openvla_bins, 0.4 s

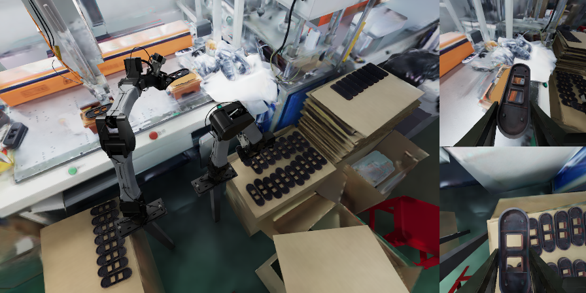R 129 44 1155, -16 23 96, 92 -33 23, 47. L -242 -329 1038, 61 -35 71, 76 52 -39, 50. Camera 1184, 0 -55 -84

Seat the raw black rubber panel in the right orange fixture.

124 100 108 130 138 145 118 122 167 105 122 109 107 125
